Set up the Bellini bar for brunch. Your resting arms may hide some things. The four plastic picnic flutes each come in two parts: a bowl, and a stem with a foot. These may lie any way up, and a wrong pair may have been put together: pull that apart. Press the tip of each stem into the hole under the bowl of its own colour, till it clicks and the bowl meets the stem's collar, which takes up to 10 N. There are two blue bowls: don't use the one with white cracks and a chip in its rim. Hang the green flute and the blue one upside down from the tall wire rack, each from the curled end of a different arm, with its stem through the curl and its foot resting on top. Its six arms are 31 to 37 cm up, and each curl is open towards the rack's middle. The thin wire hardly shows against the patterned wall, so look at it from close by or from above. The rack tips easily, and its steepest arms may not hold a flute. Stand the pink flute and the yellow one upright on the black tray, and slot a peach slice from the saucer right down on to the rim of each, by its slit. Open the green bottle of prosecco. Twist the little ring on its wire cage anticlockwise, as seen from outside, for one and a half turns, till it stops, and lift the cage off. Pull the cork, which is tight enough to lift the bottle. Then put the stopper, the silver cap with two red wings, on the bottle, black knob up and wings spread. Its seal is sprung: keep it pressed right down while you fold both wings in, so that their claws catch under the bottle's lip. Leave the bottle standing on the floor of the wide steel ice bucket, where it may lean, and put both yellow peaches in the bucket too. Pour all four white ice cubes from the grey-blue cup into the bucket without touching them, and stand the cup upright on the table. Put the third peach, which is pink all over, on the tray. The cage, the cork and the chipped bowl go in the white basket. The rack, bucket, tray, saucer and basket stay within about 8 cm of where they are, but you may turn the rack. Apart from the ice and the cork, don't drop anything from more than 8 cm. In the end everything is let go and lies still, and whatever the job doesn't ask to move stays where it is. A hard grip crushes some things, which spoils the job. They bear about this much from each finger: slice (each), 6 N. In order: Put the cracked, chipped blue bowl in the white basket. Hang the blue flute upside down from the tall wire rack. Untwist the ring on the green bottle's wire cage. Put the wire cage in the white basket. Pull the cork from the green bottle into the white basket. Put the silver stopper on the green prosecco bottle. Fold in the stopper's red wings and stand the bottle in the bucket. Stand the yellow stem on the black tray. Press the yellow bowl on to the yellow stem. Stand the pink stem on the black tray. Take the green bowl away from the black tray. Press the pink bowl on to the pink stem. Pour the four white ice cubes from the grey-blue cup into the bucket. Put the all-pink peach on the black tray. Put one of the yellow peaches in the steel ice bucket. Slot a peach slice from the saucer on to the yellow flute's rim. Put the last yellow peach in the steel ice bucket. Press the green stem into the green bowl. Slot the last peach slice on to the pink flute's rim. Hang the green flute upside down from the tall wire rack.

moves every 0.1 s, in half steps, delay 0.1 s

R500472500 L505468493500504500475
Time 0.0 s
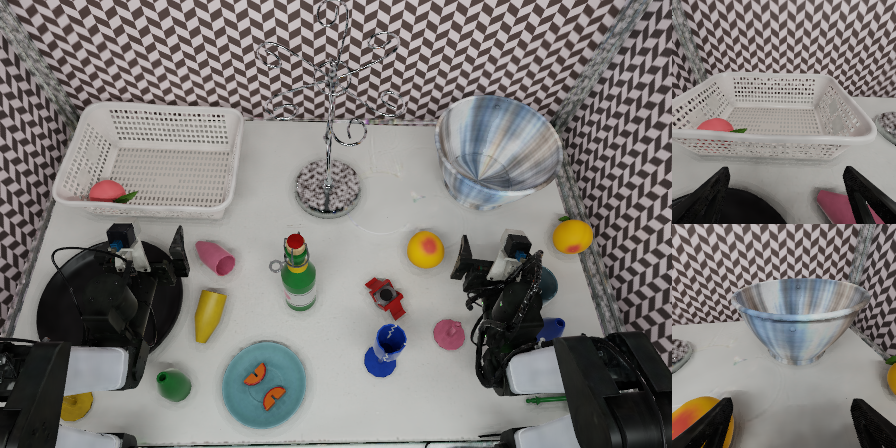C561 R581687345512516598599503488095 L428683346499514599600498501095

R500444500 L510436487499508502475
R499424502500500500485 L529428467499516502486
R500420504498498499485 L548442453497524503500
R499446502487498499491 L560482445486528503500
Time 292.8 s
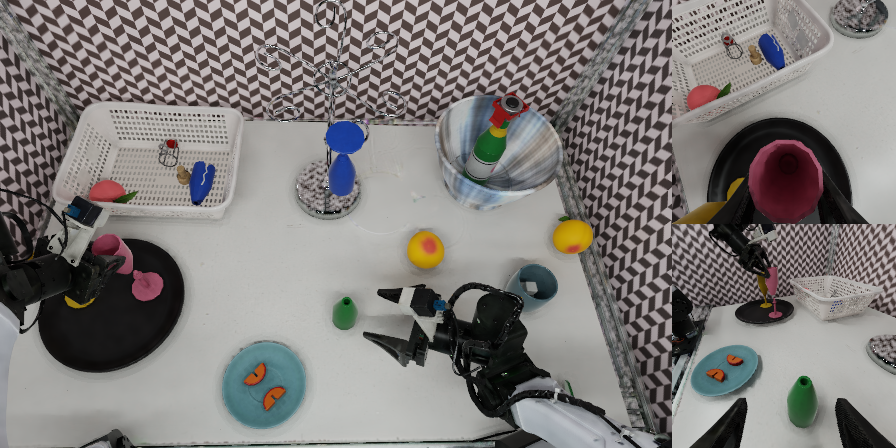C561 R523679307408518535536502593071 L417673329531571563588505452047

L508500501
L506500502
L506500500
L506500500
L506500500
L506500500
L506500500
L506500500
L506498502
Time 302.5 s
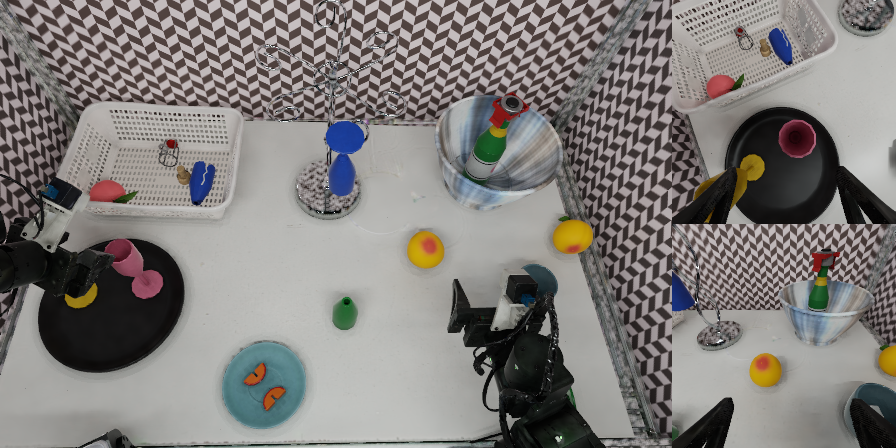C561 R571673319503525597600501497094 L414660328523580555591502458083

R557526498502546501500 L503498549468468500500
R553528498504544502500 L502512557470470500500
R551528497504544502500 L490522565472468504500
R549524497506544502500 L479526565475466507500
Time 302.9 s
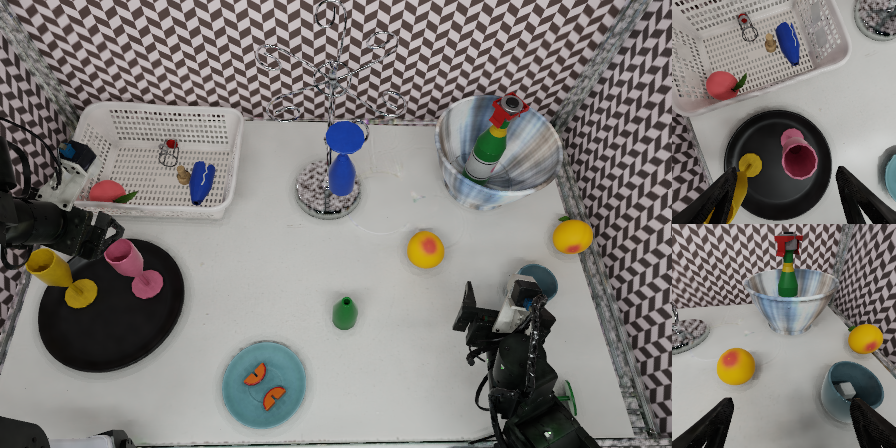C561 R578680318521528594598499478094 L415661338517588544595498468083

R547520496507544503500 L476526568478466510500
R545522495509544504500 L471530570480468511500
R544524494509546504500 L465532568481468514500
R542522493511544505500 L460532566481470514500
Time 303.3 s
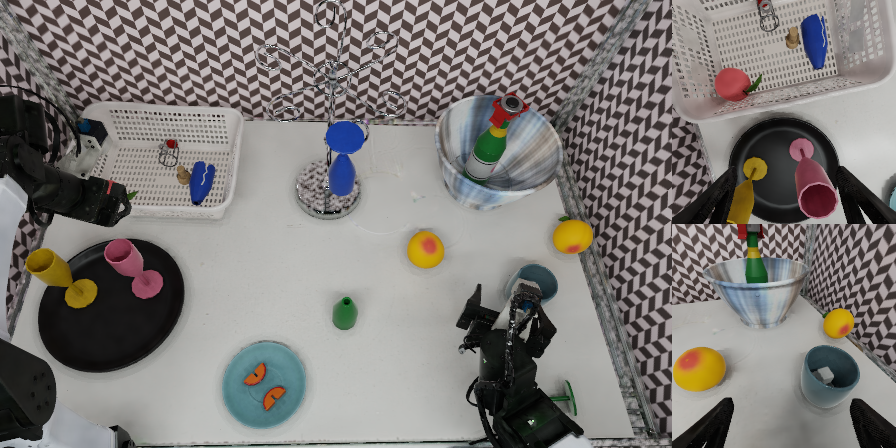C561 R584686317539530587592496460094 L412666350506594535598501480083

R541522495513546505500 L457532562483470515500
R540520497516546504500 L453532561485472515500
R538522498516544504500 L453534556485472515500
R534518506516538504500 L451536551486474518500
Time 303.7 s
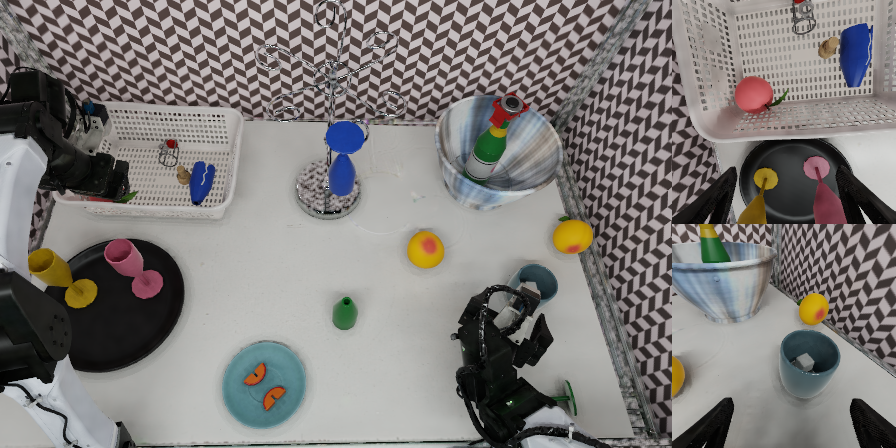C561 R590695317556531577582492443094 L405672362495596528599508492083

R533510514519530506500 L455538542486474518500
R528500520521524507500 L461536531487478516500
R521494522522518505500 L467528523490480513500
R512488518518514503500 L475518513492484510500
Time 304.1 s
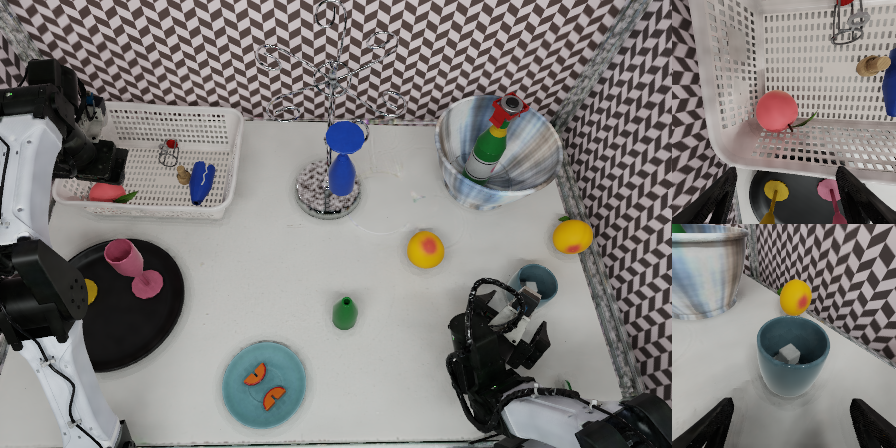C561 R594700318564531570575493435094 L399678371485596522599516500083

R507484514516510502500 L482520506493488506500
R504482510514508502500 L487522501496492505500
R506484507510508502500 L490526498497494503500
R505488504506506500500 L491528501497494503500
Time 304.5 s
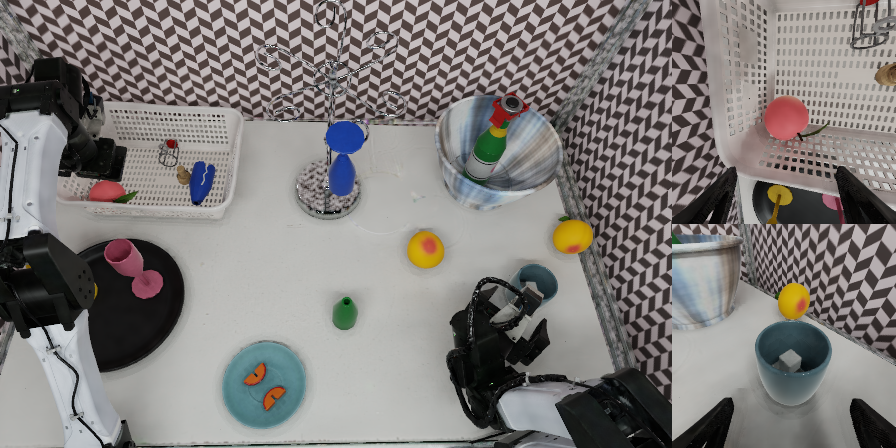C561 R594699319565529571574497433094 L397681371481596519598518503083

R505488504504506500500 L490524504499494502500
R503488503505506498500 L490520509501494503500
R503490503505506498500 L491528507499494502500
R503490503505506498500 L491528505497494501500
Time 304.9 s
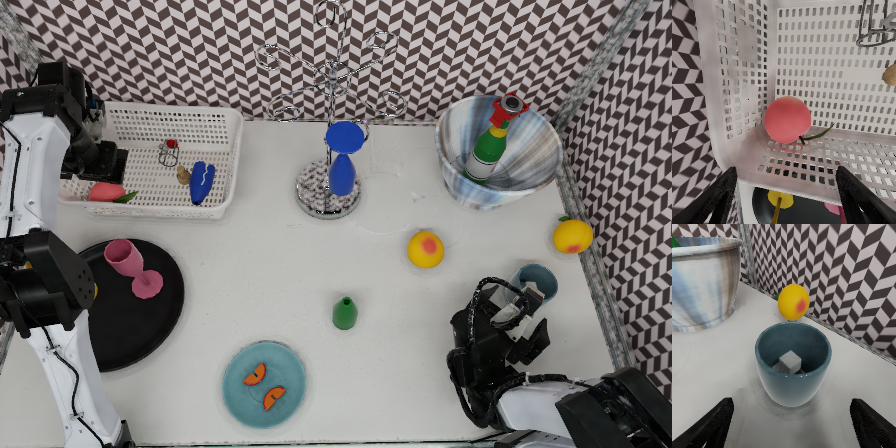C561 R595699319565528571574498433094 L396682372480596519598520503083

R503490503504506500500 L492526503498494499500
R503490503504506500500 L493522501498494499500
R503490503503506499500 L494518500
R504492502503504497500 L496516500
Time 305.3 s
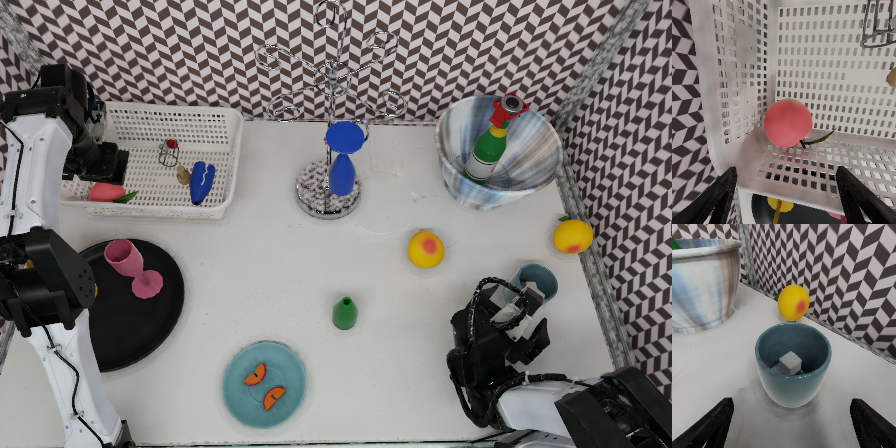C561 R595699319565528571574498433094 L396683372480596519598520504083

R504492502503504497500 L496514498
R504492502503504497500 L496512500
R504494500 L494512500
R505496498 L494512500
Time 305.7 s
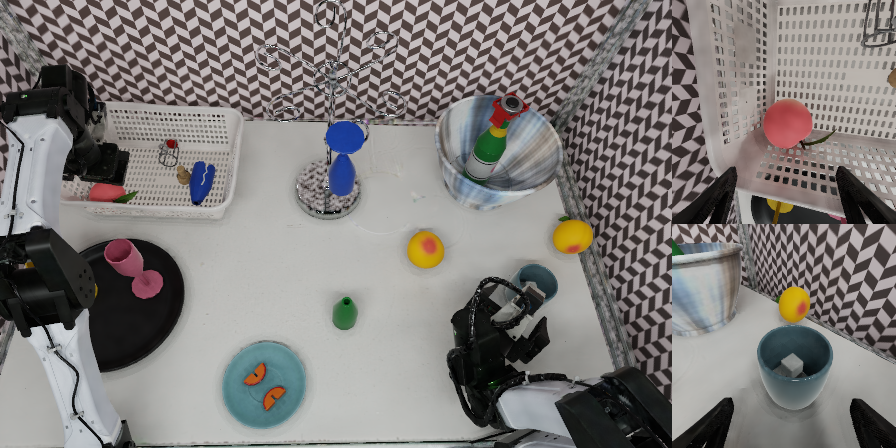C561 R594698320565528571574500433094 L396684372480596519598520504083

R505496498499506497500 L496512500
R505496498499506497500 L496512500
R505496498500504496500 L496512500
R504494500 L496512500
R504492502 L496512500
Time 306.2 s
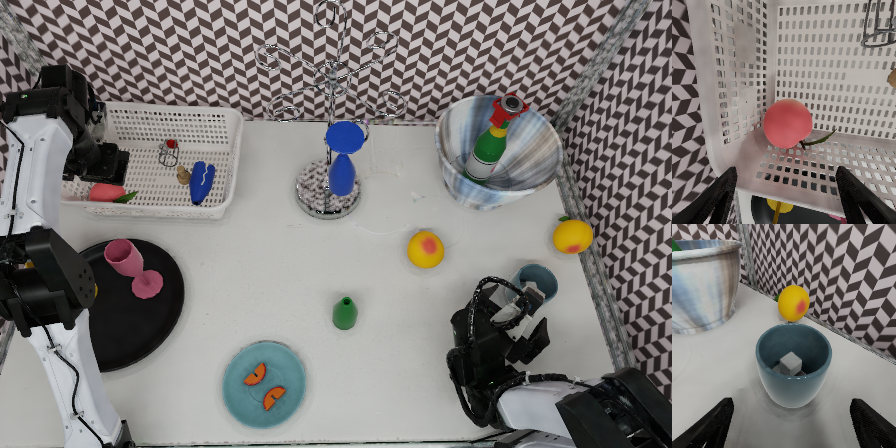C561 R594698319565528571574500432094 L396684372480596519598520504083

R504494500 L496512500
R505496498 L496512498
R505496498 L496512498
R521502513500504496500 L496512498
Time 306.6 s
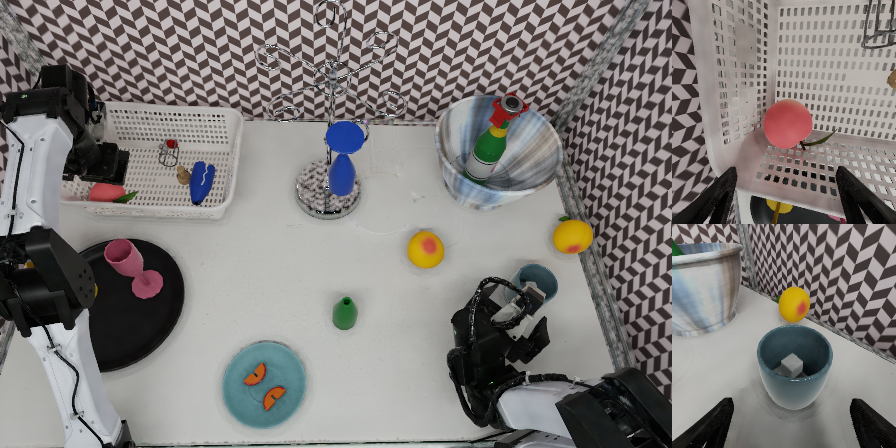C561 R594698320565528571574500433094 L396684372480596519598519504083

R534508527 L496508498
R532510528 L496508498
R520500536 L496508498
R512490540508494501500 L496508498
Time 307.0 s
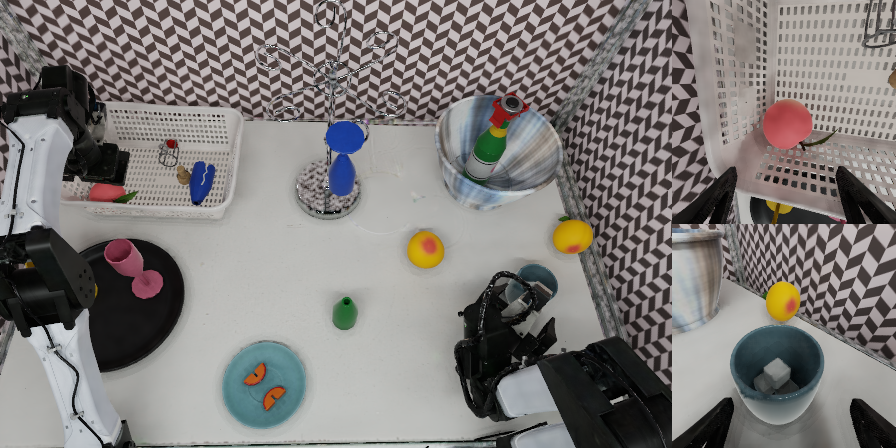C561 R600701322568529567571496430094 L396684372480596519598519504083

R512492538508496501500 L496508498
R508494534506496500500 L498508499
R505494530506496500500 L498508499
R506494526 L498508499
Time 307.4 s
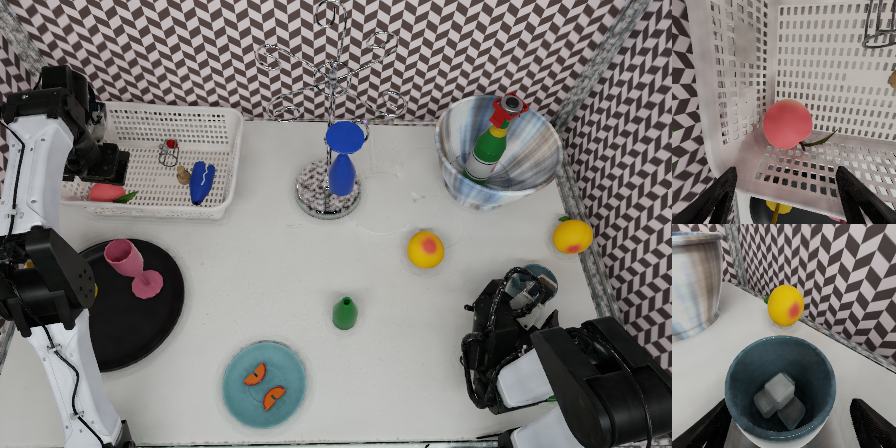C561 R603702325567528568571498430094 L396684372480596519598519505083

R507496525 L496508498
R507498525 L498508499
R507500525 L498508499
R505498519 L498508499
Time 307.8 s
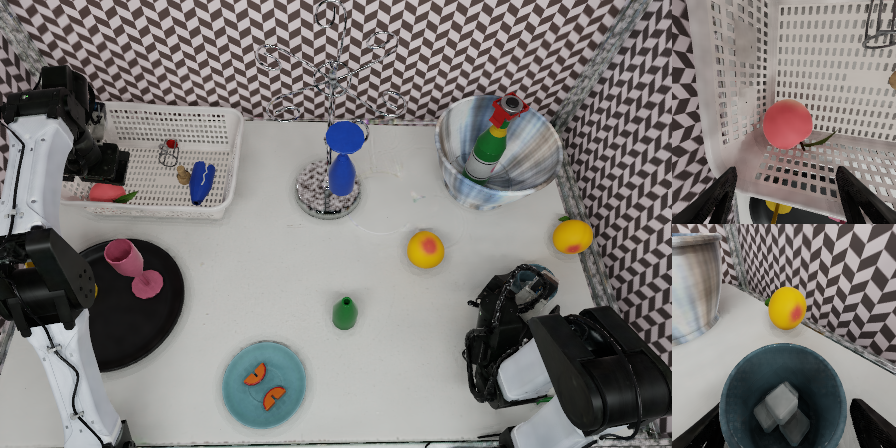C561 R604702327567528569572499430094 L396684373480596519598519505083

R503496514 L498508499
R500494511501498498460 L498508499
R499496508501498498460 L498508499
R501496507501500498460 L498506499
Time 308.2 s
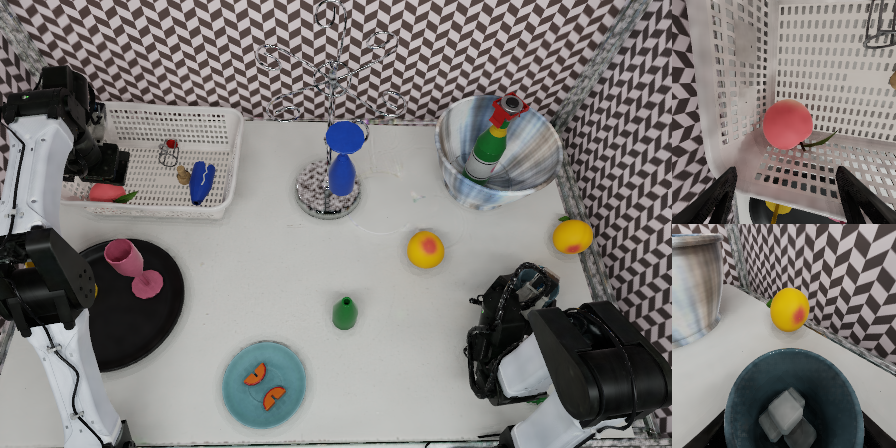C561 R605702328567528569572499431078 L396685373480596519598519505083

R500496506501500498460 L500506500
R500496506501500498460 L500504500
R500496506
R500496506
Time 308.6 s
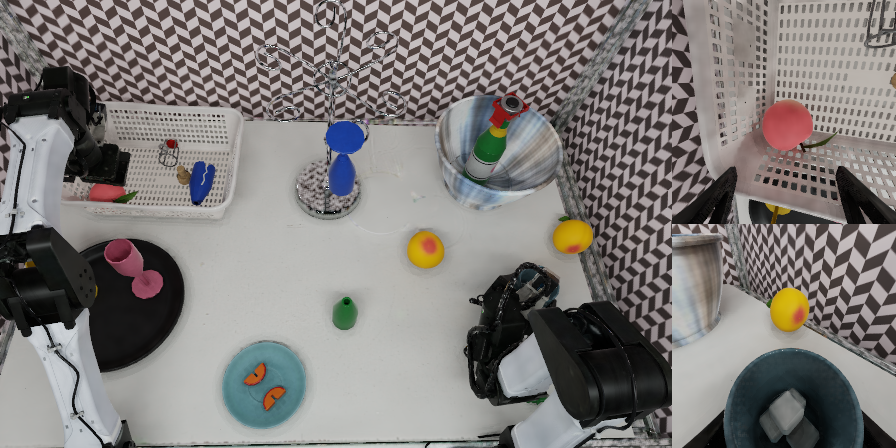C561 R605702328567528569572499431078 L396685373480596518598519505083

R500496506
R500496506
R500496506
R500496504
R500498504
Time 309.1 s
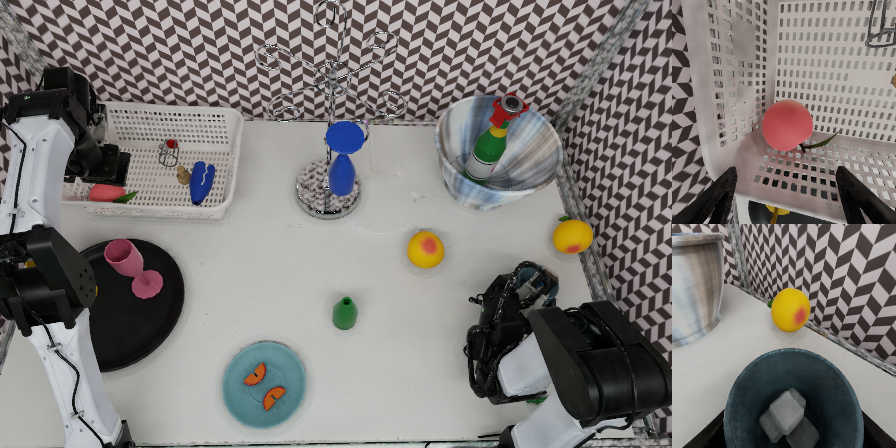C561 R605702329566528569572498431078 L396685373480596518598519505083

hold
hold
hold
hold
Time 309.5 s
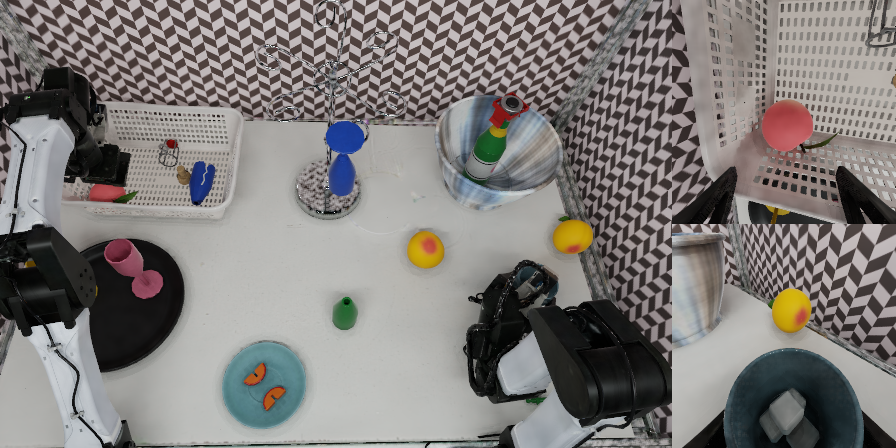C561 R605702329566528569573498431078 L396685373480596518598519505083

hold
hold
hold
hold
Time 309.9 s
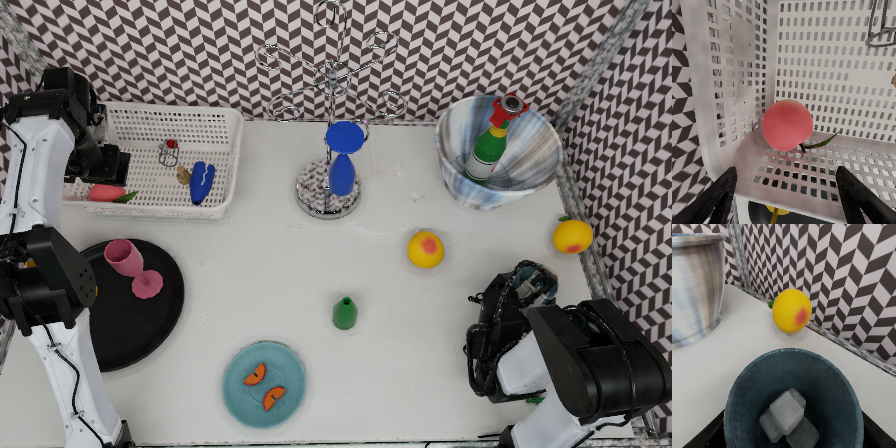C561 R605702329566528569573499431078 L396685373480596518598519505083

R502488501
R501468503
R502448501
R502440501
R500462500
R502492496
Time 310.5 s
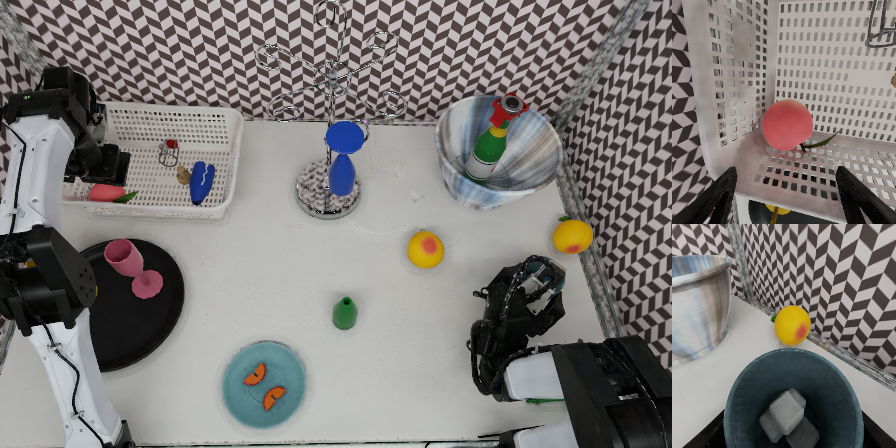C561 R604693330566525570572502431078 L396685373480596518598519505083

R502508494492500499490
hold
R502494501
R501490503
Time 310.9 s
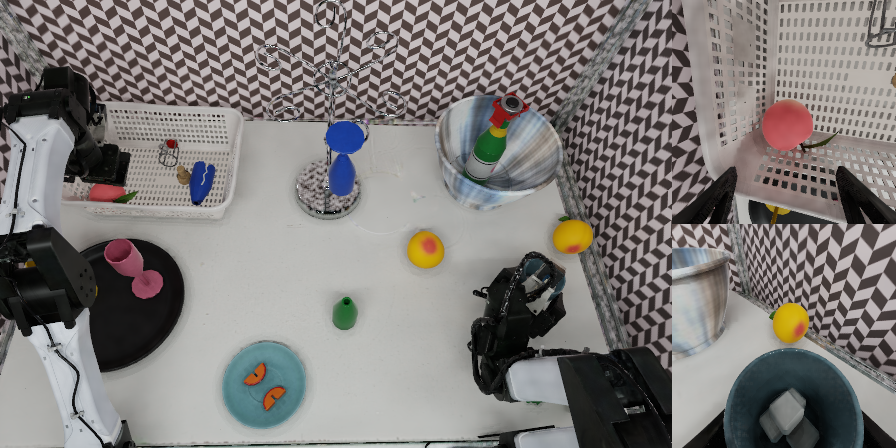C561 R605696329567528569573498431078 L396685373480596518598519505083

R501490503
R501490503
R501490503
R501488503
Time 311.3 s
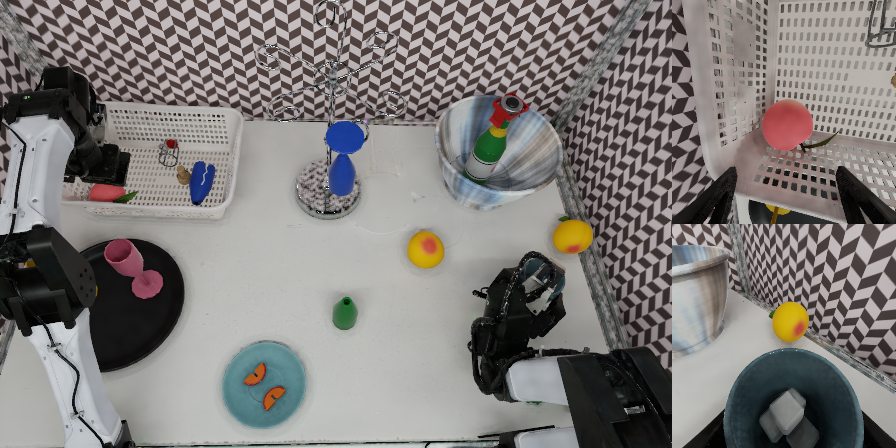C561 R605696329567529569572497431078 L396685373480596518598519505083

R501488503
R501488503
R501488503
R501488503
R501464503
R499440502
R498414521493502491490
R497406538476502479490
R500422556459504468490
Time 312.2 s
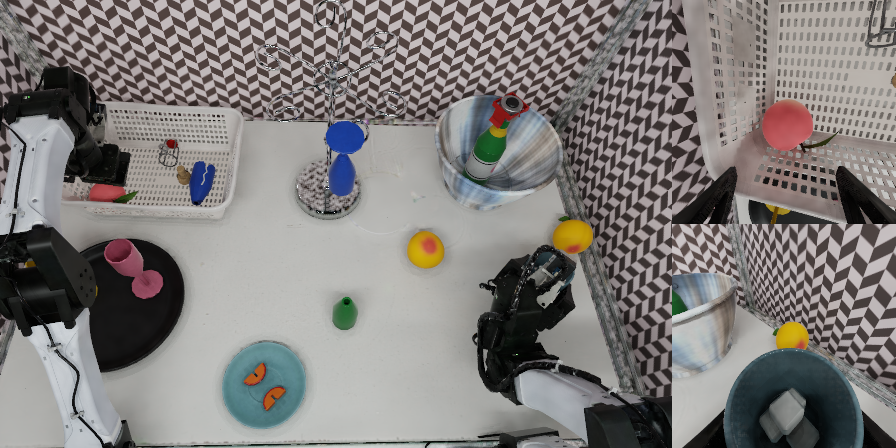C561 R605682333567524570572499431078 L396685373480596518598519505083

R507440561448506463490
R511454567445506460490
R513458573443506459490
R516452576446506458490
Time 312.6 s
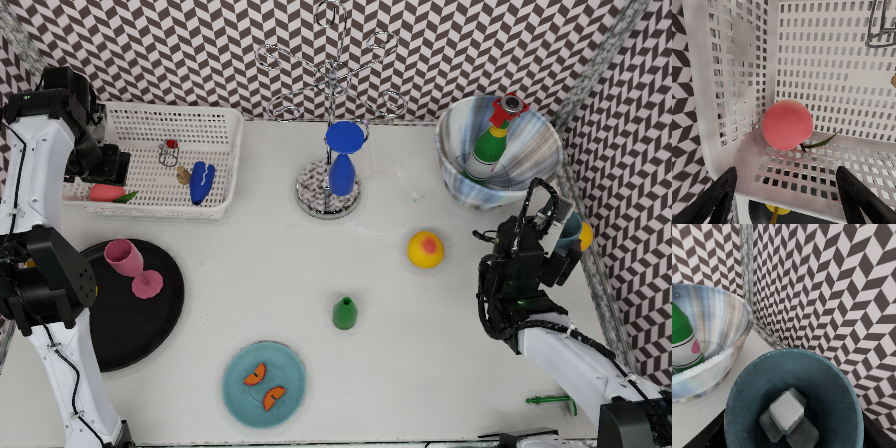C561 R604670346572526565570473433078 L396685373480596518598519505083

R520446578450508460490
R523442579452508459490
R523442581452508459490
R518444581450508458490
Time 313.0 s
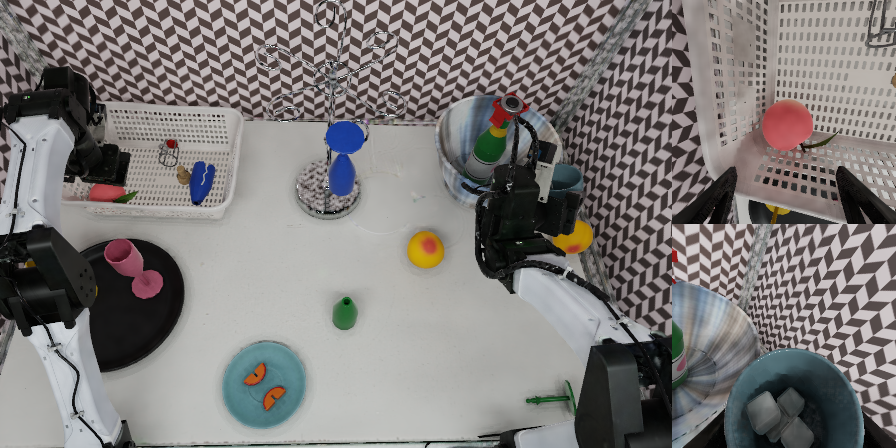C561 R606660362577525559562448441078 L396685373480596518598519505083

R514444582450510458490
R509466551447504461490
R509486521446500463490
R506504496442496463490
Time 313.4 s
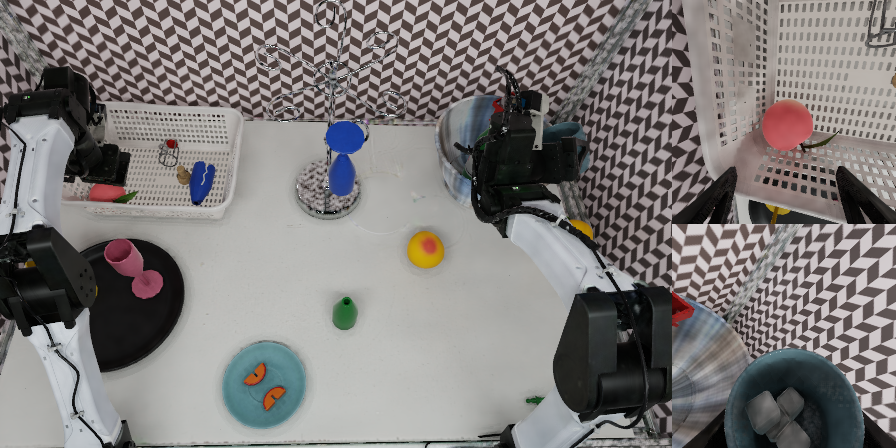C561 R607653374581522555551427454078 L396685373480596518598519505083

R503506497444496464490
R501504503446494464490
R500504506447494465490
R496502509447492465490
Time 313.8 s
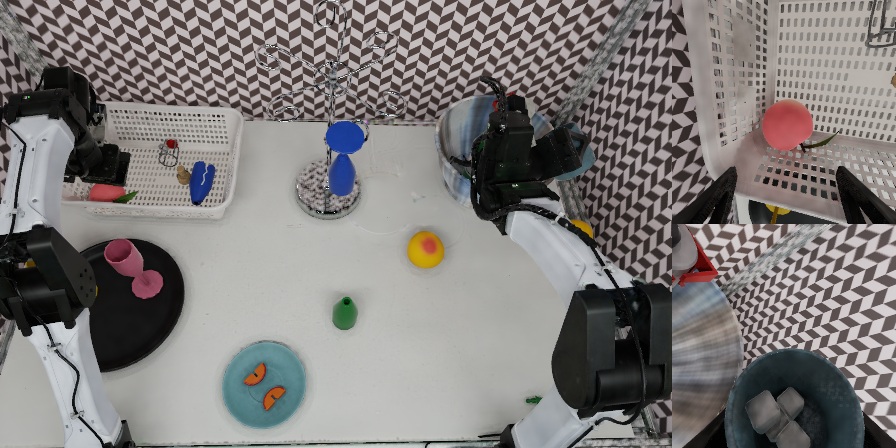C561 R607654373582522553539410478078 L396685373480596518598519505083

R495500511449492466490
R493500512449492466490
R493500512449492466490
R490502513447492465490
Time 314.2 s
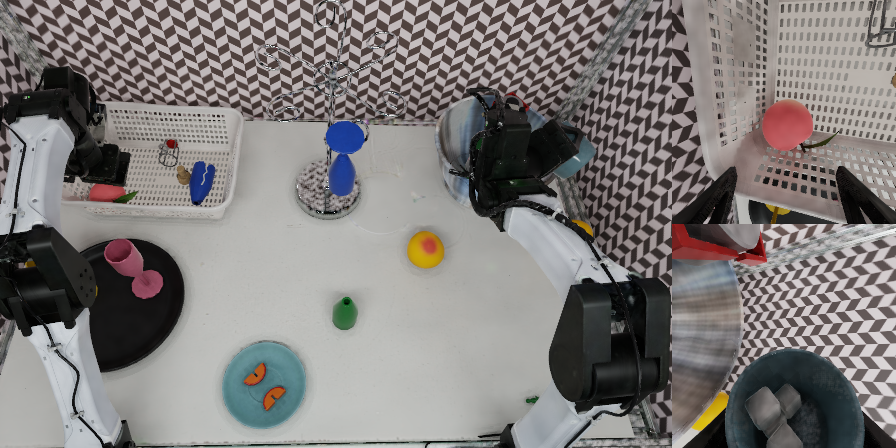C561 R607655375582522553525403502078 L396685373480596518598519505083

R488504512447492465490
R486506514447490465490
R483508515447490465490
R483504515449490466490
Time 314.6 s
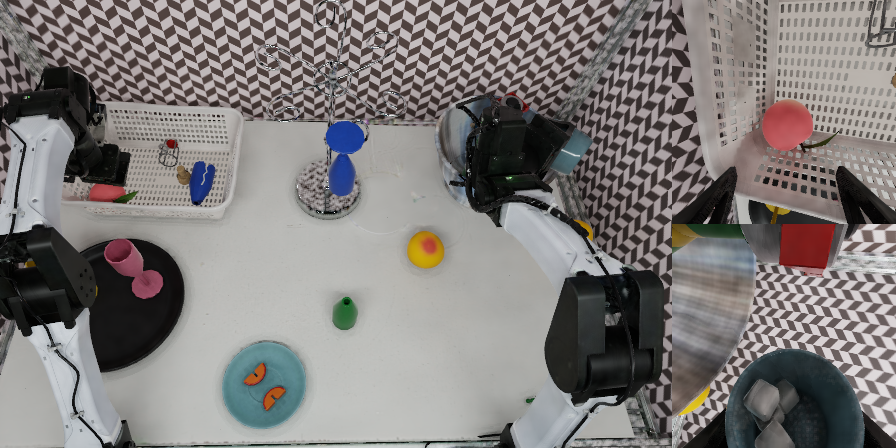C561 R606656377582523552509404527078 L396685373480596518598519505083

R482500516449492466490
R481496514449492466490
R482494512449492466490
R484496506461494473490
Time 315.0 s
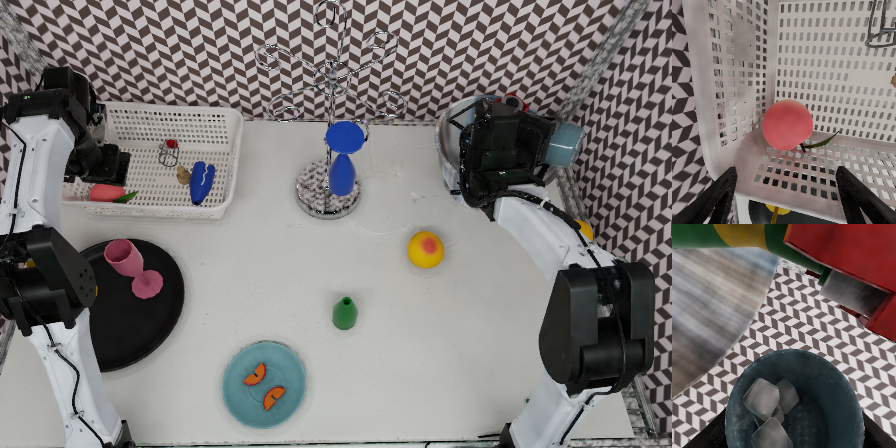C561 R604656379582523553493413548078 L396685373480596518598519505083

R484498506460494472490
R484500508458494472490
R486500507466496477490
R488502504476498484490
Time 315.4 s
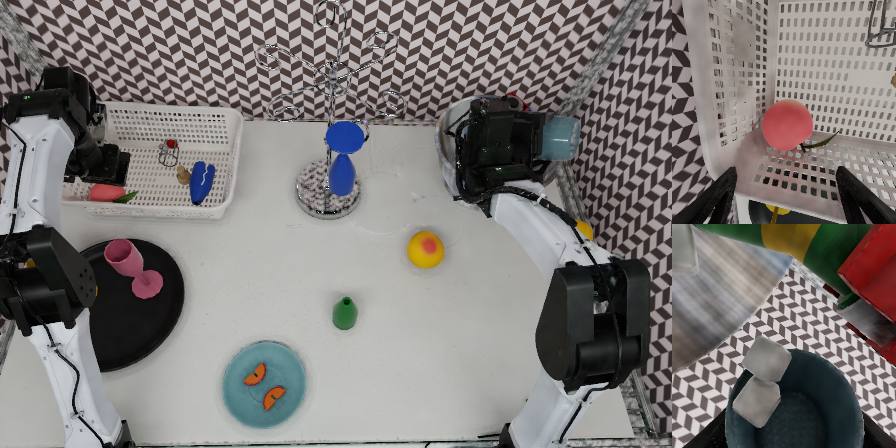C561 R603655381582522553481423561078 L396685373480596518598519505083

R492506499485502489490
R494506500490502494490
R494506500492504494490
R493506501493502495490
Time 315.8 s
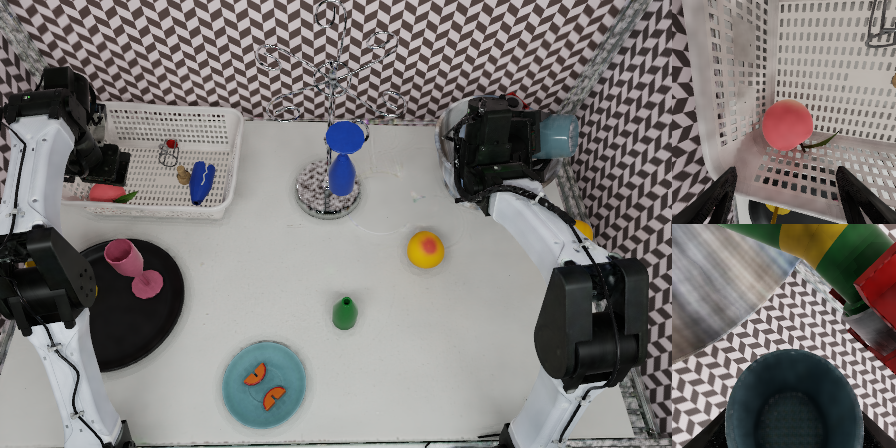C561 R603655380582522553479427565078 L396685373480596518598519505083

R493506501495502496490
R493506501495502496490
R493506501
R493506501
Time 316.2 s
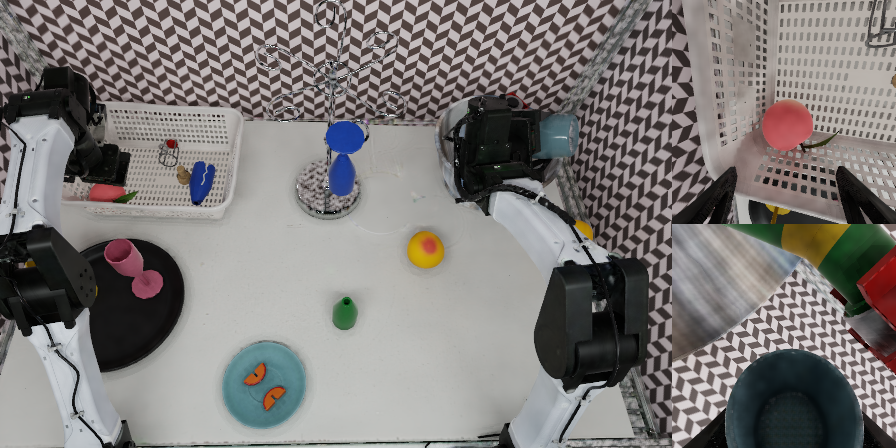C561 R603655381582522552478427565078 L396685373480596518598519505083

R493506501
R493506501
R494506500
R496502500
hold
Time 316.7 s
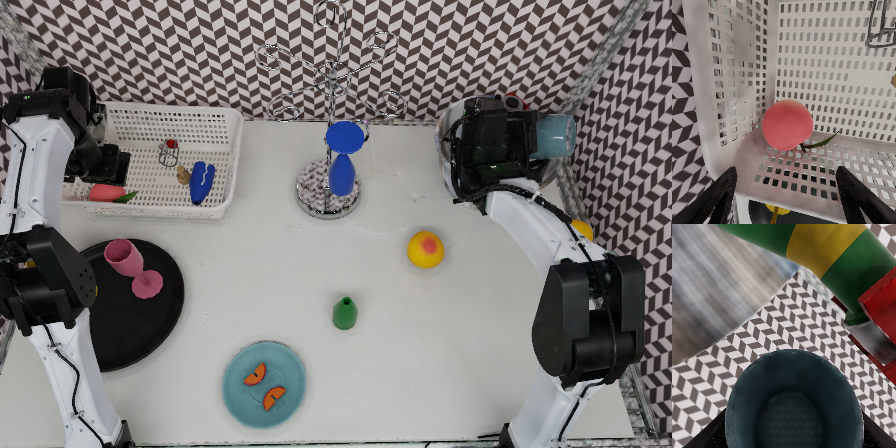C561 R602656381583522552478428566078 L396685373480596518598519505083

hold
hold
hold
hold
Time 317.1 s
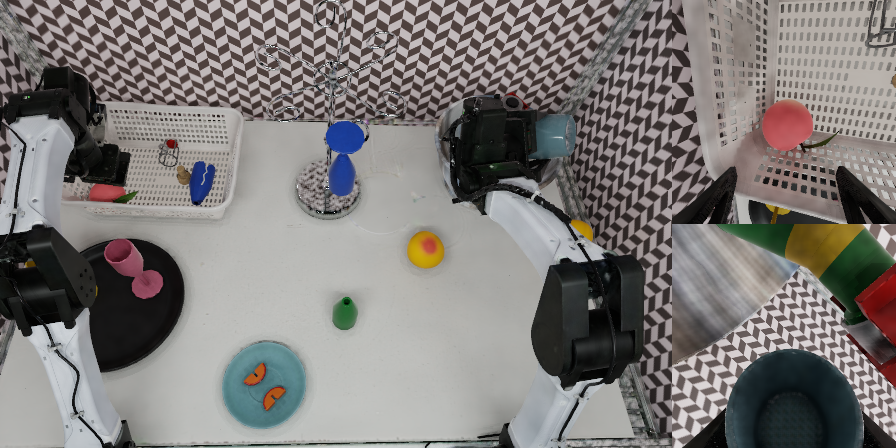C561 R602655381583522552478428566078 L396685373480596518598519505083

R506502496512504507490
R509502493524508514490
R514504488536510522490
R517504485543512527490
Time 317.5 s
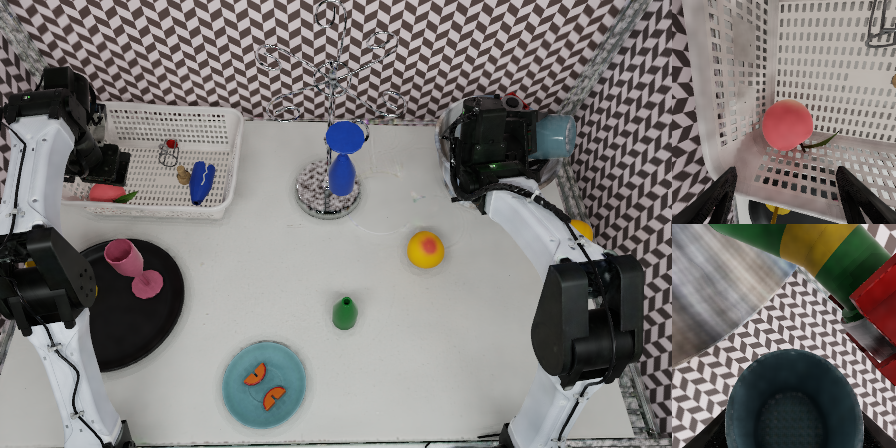C561 R602655381583522551482424562078 L396685373480596518598519505083

R518506484547512528490
R518502482550512530490
R520494478552512530490
R522484479556512532490
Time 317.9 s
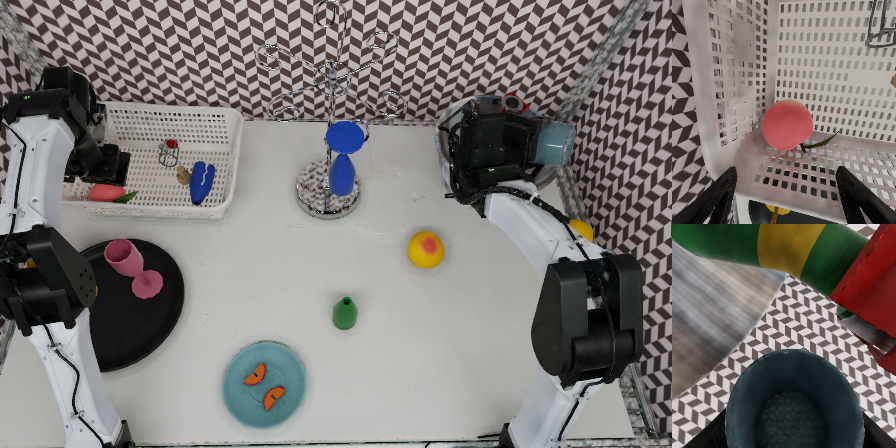C561 R603659380583522550494413549078 L396685373480596518598519505083

R520474478558512533490
R518466477560510533490
R516464476562510534490
R516468478560510533490
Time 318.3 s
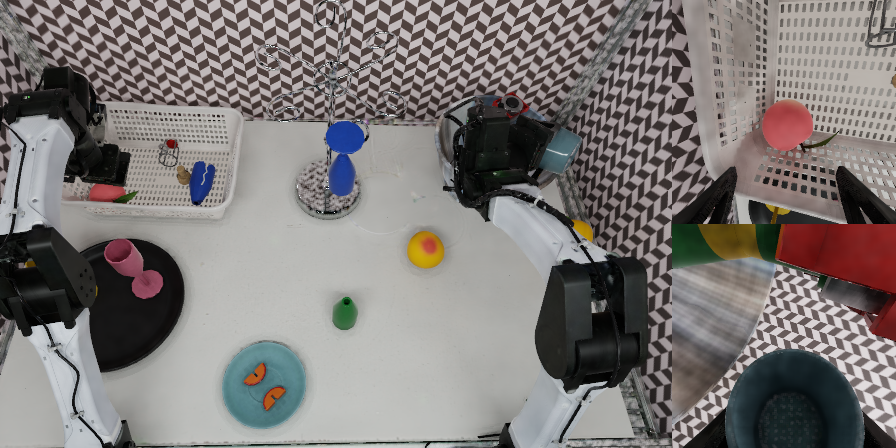C561 R605658377584522549508405529078 L396685373480596518598519505083

R515474480560510533490
R514478482558510533490
R515480480558508533490
R514478482560508533490
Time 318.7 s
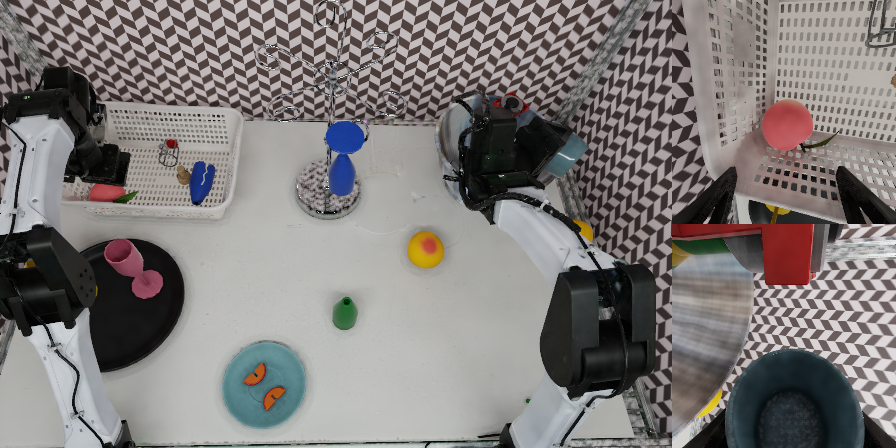C561 R606657376584522549522403507078 L396685373480596518598519505083

R519494460560512532490
R523510440562514532490
R519510445550512525490
R523510440553514524490
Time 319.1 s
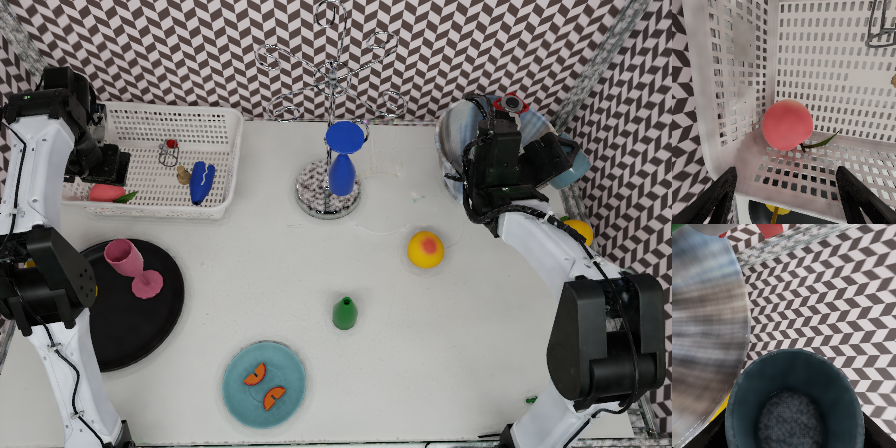C561 R608661369585523548533407487078 L396685373480596518598519505083

R523508438559516525490
R522504442550514521490
R526506437552518521490
R527508435557520524490
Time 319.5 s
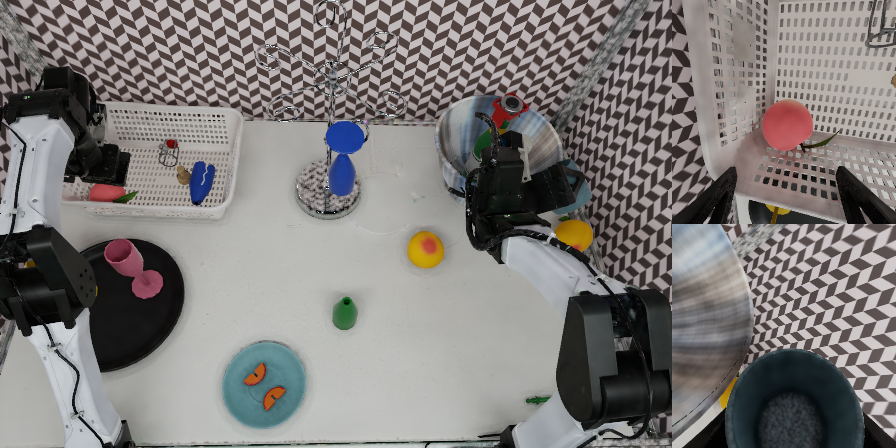C561 R610666362585523547540413470078 L396685373480596518598519505083

R525506441550516521490
R528512434552518521490
R527514429556520521490
R523510438549518518490
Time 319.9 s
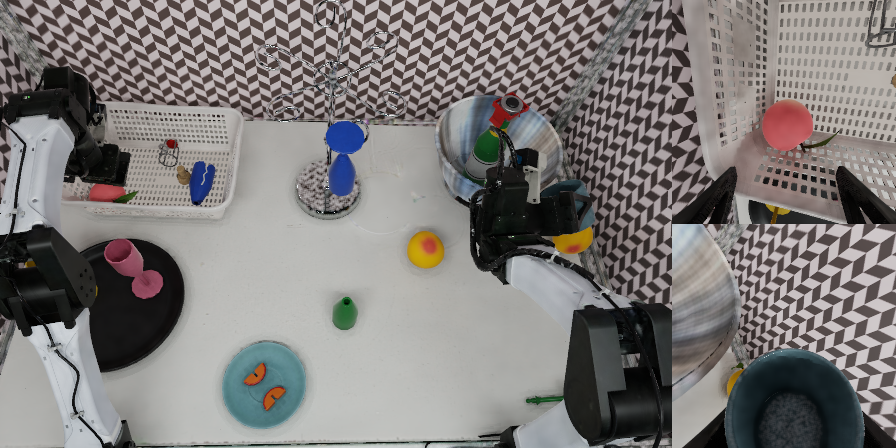C561 R613671352587523544544424452078 L396685373480596518598519505083

R525514435551518519490
R527516431554520520490
R522514436547516517490
R524516432548518520490
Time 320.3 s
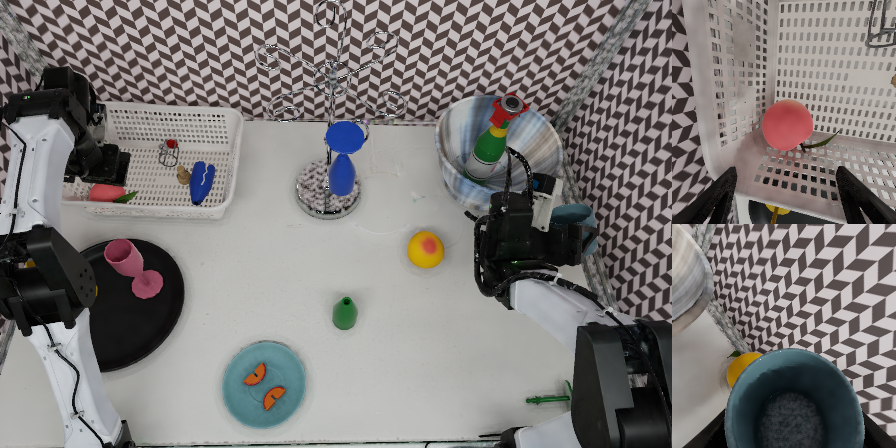C561 R616676343589523541545437437078 L396685373480596518598519505083

R525518430554520522490
R522516438546518519490
R524524432548518520490
R523528429552518521490
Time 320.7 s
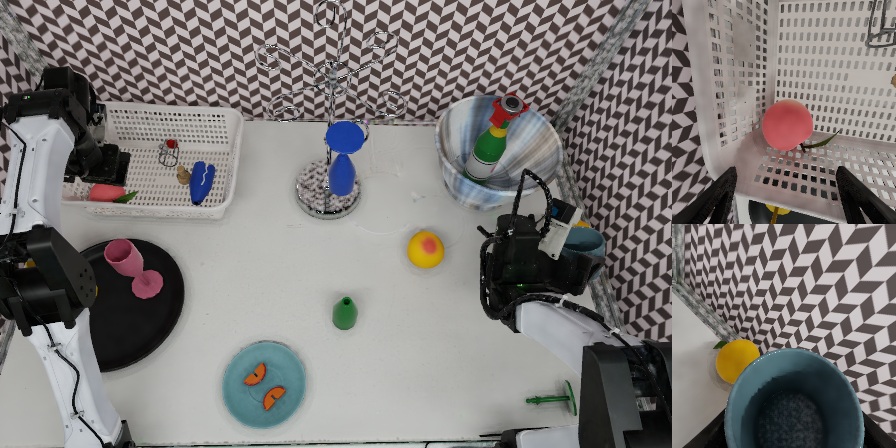C561 R618679335590523538544452424078 L396685373480596518598519505083

R520524437544516518490
R521528435546516519490
R520532437552518521490
R517530442544514518490
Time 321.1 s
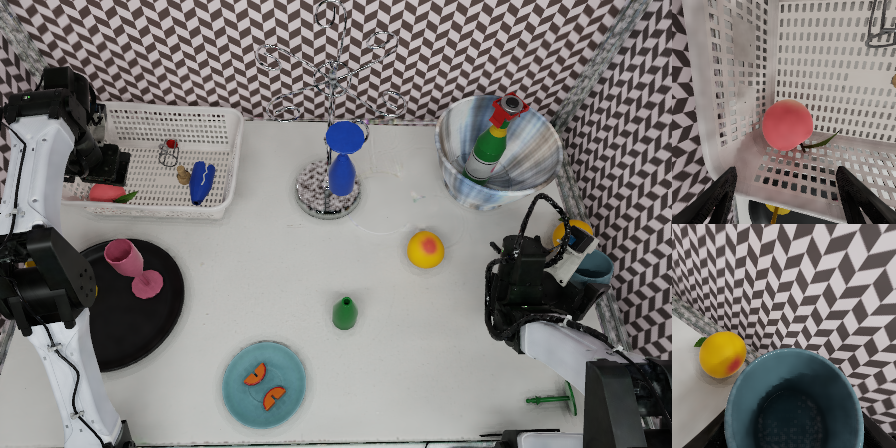C561 R621684325591524534540470414078 L396685373480596518598519505083

R516540450544514520490
R512544462546512519490
R510546465544512520490
R506552474532508516490
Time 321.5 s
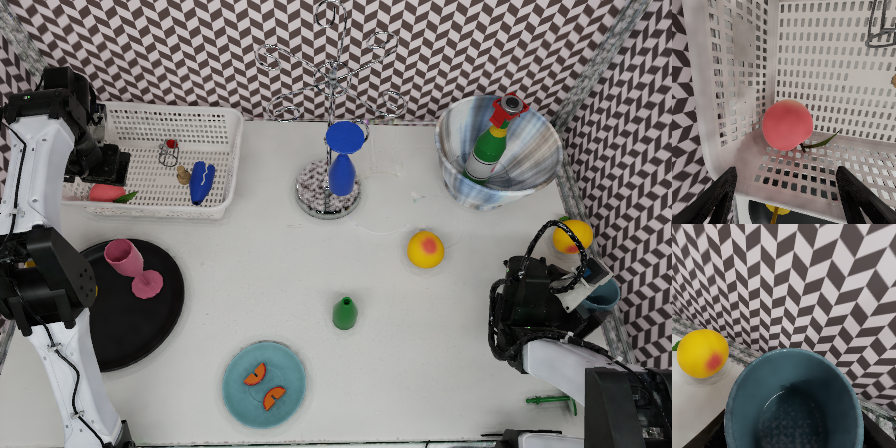C561 R623690318592525531535487407078 L396685373480596518598519505083

R504548486524504510490
R502544490517502507490
R501536492513500505490
R501518492513500505490
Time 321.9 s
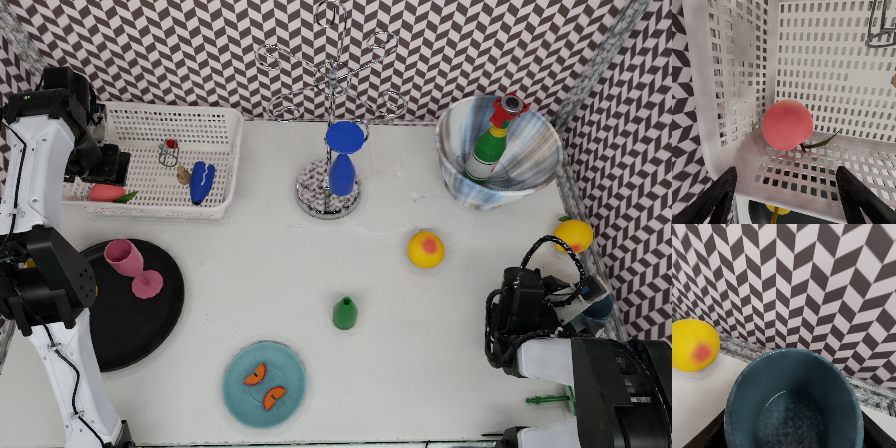C561 R624697317592526530533493406078 L396685373480596518598519505083

R501516492511500505490
R502520490509500504490
R501526487505500504490
R502528486
